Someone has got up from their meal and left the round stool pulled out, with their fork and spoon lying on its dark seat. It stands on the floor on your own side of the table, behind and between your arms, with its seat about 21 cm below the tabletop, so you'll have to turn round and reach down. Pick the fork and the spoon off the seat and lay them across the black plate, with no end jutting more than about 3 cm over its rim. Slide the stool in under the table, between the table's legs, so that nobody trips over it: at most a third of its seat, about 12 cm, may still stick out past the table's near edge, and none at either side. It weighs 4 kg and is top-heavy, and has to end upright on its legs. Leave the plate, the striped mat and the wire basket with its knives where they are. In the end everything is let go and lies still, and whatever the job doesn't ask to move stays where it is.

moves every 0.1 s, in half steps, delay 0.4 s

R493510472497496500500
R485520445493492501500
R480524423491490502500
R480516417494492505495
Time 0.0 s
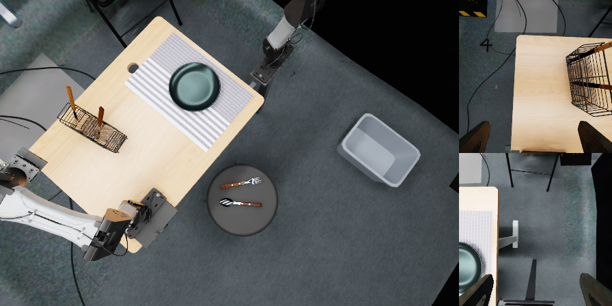C581 R498690436463589526563503577092 L357687263462588529561501579093

R480512420492496506495
R480514423492498506500
R478518424491498505500
R480520423490498503500
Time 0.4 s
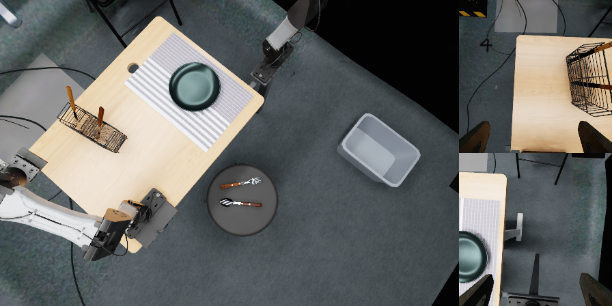C581 R495695424464592517556507583090 L357687263462588529561501579093

R481520424488500505500
R481520424488500505495
R486520423490500503495
R486520423488500502500
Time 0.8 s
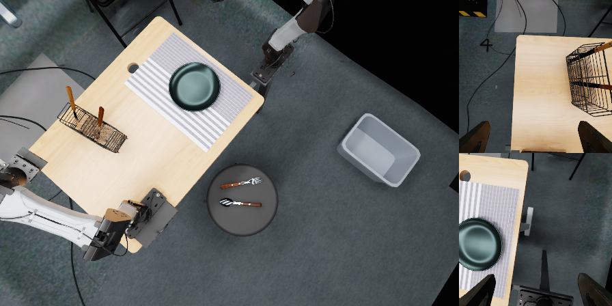C581 R492700410463592509549511586088 L357687263462588529561501579093

R491520424488502502500
R494522424490502501500
R498522423490502501500
R502522425490502501495
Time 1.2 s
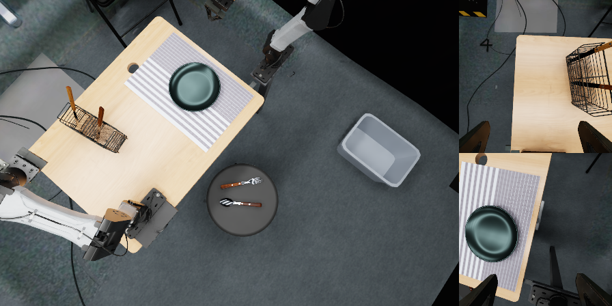C581 R489704398464593502544515588084 L357687263462588529561501579093

R507524427492502499495
R509524427490502498500
R514524426490502498500
R518524428490502498500
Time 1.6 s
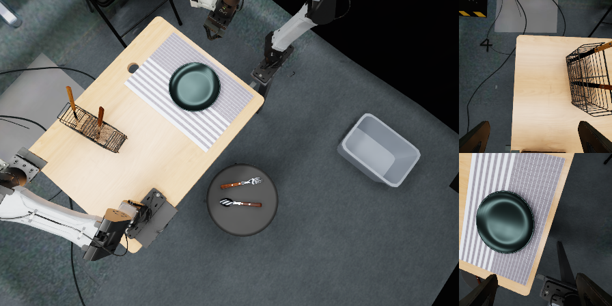C581 R488710384467594495539519590083 L357687263462588529561501579093

R521524428492502499500
R526524431493502498494
R530524433493502498494
R531524435492502496500
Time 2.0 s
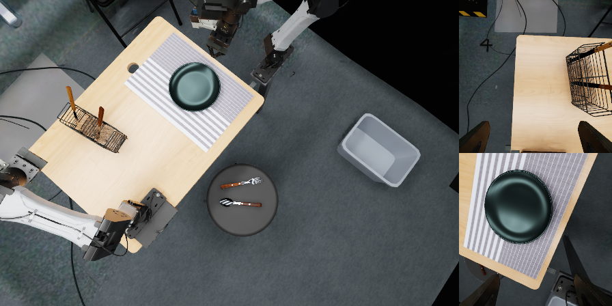C581 R491715371471595489534521592079 L357687263462588529561501579093

R535524436495502497500
R538524437495502497500
R541524437495502497500
R542526438496504495495
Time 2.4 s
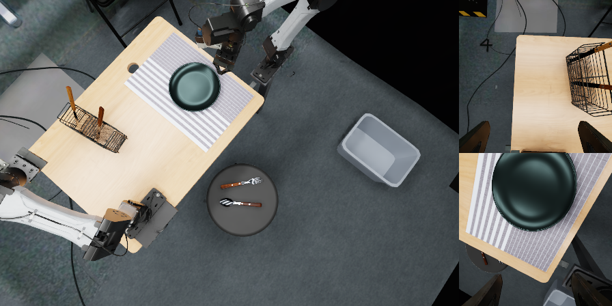C581 R497722356476596484528523593074 L357687263462588529561501579093

R544528440498504494495
R543530443498504494500
R543532443499502493500
R545532442501502494500
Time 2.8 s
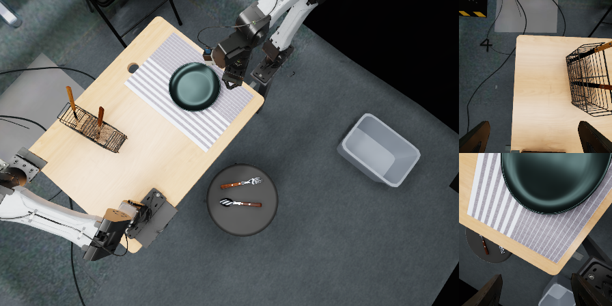C581 R504726346480596481524524594073 L357687263462588529561501579093

R547532440501502494500
R547532440502502496495
R544532440502502496495
R542534441502502496500
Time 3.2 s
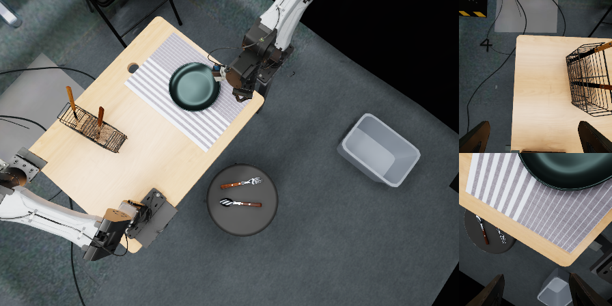C581 R513731334486597479519523595069 L357687263462588529561501579093

R538536440502502499500
R537538438503502500500
R535538436503500500500
R527538433501500502494
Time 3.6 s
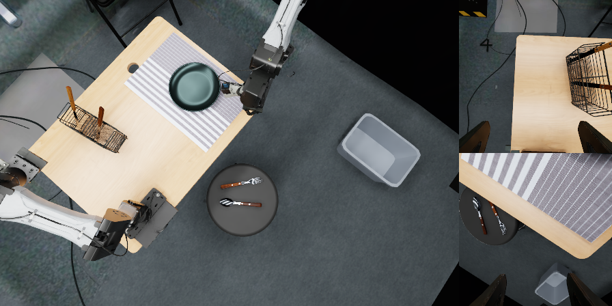C581 R521736325490597479515522596065 L357687263462588529561501579093

R521534425500500503494
R516532419498498504500
R510534416498498507500
R506536417498498507500
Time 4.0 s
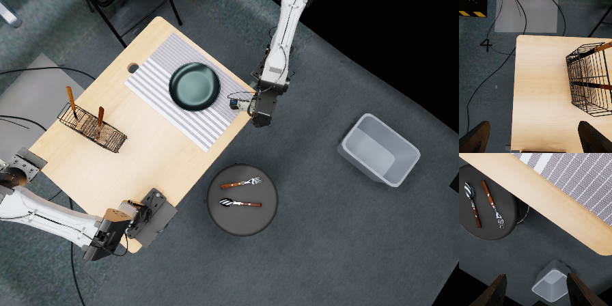C581 R529746315494598484511517598062 L357687263462588529561501579093

R502540418498496507500
R494542419498496507495
R489546421498494507495
R487548422499492508500
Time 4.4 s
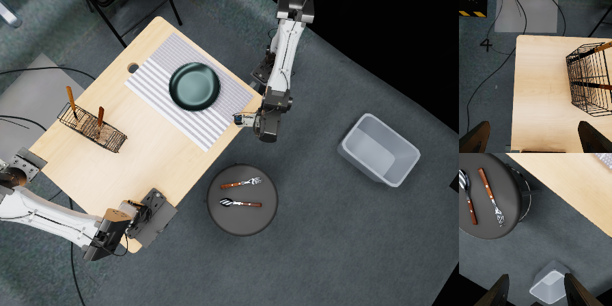C581 R532754306494599486507514599060 L357687263462588529561501579093

R482550426499490508500
R475552427501488510500
R472554429501488510500
R465554430501488510495
